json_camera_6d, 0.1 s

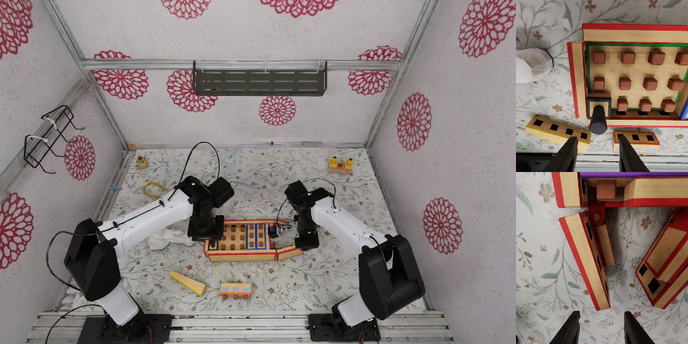R 146 228 847, 2 63 78, -1 -78 63, 42. L -150 210 825, 1 63 78, 100 -2 0, 39. Camera 890, -1 -63 -77
{"right": {"position": [0.146, 0.228, 0.847], "rotation": [-1.000, 0.016, 0.007, -0.007, -0.777, 0.630], "gripper": 0.042}, "left": {"position": [-0.150, 0.210, 0.825], "rotation": [-0.019, -0.776, 0.631, 1.000, -0.023, 0.001], "gripper": 0.039}}

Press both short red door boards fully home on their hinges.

{"right": {"position": [0.145, 0.231, 0.851], "rotation": [-1.000, 0.012, 0.008, -0.005, -0.779, 0.627], "gripper": 0.042}, "left": {"position": [-0.150, 0.210, 0.825], "rotation": [-0.019, -0.776, 0.631, 1.000, -0.023, 0.001], "gripper": 0.039}}
